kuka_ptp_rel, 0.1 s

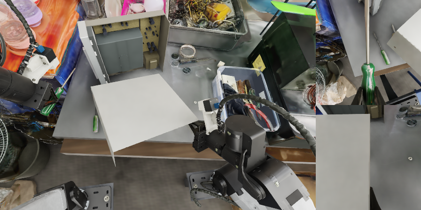R joints 20 14 17 -39 -6 11, 183 -144 115, 72 37 -59, 31 -93 -21, 1. L joints 13 79 74 -72 10 35, 270 261 188, 25 -12 -96, -39 -92 1, 19. Camera 32 13 585, 43 -11 -89, -12 -99 6

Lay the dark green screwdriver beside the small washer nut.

R: PTP_REL {A1 8.61, A2 1.37, A3 -1.38, A4 2.45, A5 7.80, A6 4.38}
R: GRIP(0.0)
L: PTP_REL {A1 0.54, A2 0.36, A3 2.76, A4 -3.27, A5 1.19, A6 4.45}
L: GRIP(7.0)
